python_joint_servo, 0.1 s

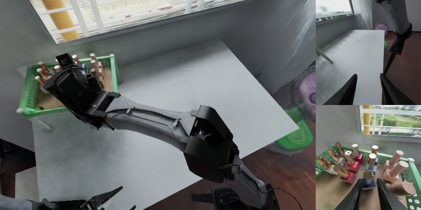R joints 63 136 120 -11 35 16, 385 223 180, 84 37 -40, 41 -91 2, 35. L joints -124 45 20 -21 -63 -40, 26 69 144, 57 -75 -32, -81 -58 -7, 53. Camera 32 -2 622, 48 -6 -87, -7 -100 3
right.servo_j([1.092, 2.380, 2.086, -0.199, 0.612, 0.272])
right.gripper.move(0.035)
left.servo_j([-2.161, 0.791, 0.343, -0.363, -1.095, -0.691])
left.gripper.move(0.053)

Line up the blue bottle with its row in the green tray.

right.servo_j([1.134, 2.238, 1.948, -0.179, 0.656, 0.297])
right.gripper.move(0.036)
left.gripper.move(0.054)
